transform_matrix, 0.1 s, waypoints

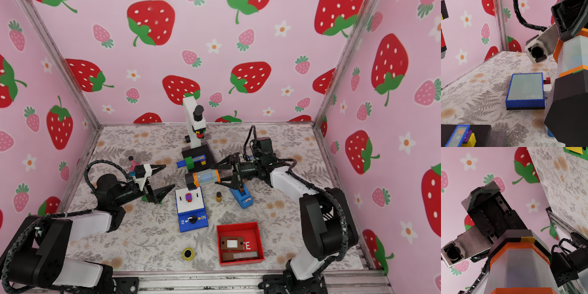R 308 -57 200, 0 97 -23, -41 -21 -89, 58. L 307 117 193, 47 -88 -1, -88 -46 -11, 84. Camera -141 -67 884, 64 -1 -77, -2 -100 -1
right matrix: 0.912 -0.409 -0.002 0.308 -0.092 -0.210 0.973 -0.057 -0.399 -0.888 -0.230 0.200; gripper: 0.058
left matrix: -0.094 -0.879 0.467 0.307 -0.056 -0.464 -0.884 0.117 0.994 -0.109 -0.006 0.193; gripper: 0.084

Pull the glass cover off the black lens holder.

right matrix: 0.938 -0.346 -0.036 0.300 -0.026 -0.174 0.984 -0.055 -0.347 -0.922 -0.172 0.226; gripper: 0.017
left matrix: -0.284 -0.888 0.361 0.276 -0.050 -0.362 -0.931 0.109 0.957 -0.283 0.058 0.210
